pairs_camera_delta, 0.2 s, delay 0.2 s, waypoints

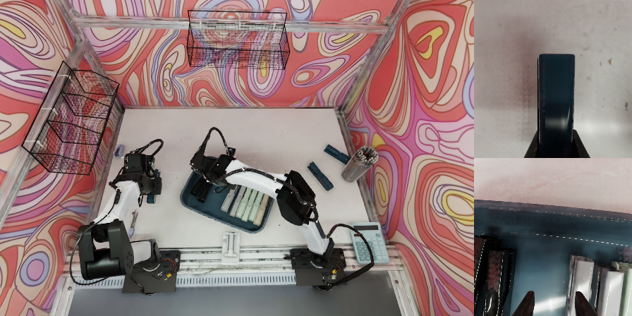R -41 83 998, 10 11 99, 96 25 -12, 34. L -333 117 993, -2 17 99, 100 1 2, 25. Camera 980, 3 -52 -85

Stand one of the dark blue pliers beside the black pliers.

R: position x=+81 y=-23 z=-18 rotation rx=-3.1 ry=-7.0 rz=-10.2 grip=+3 | L: position x=+62 y=-29 z=-57 rotation rx=-0.8 ry=+1.5 rz=+2.5 grip=-16
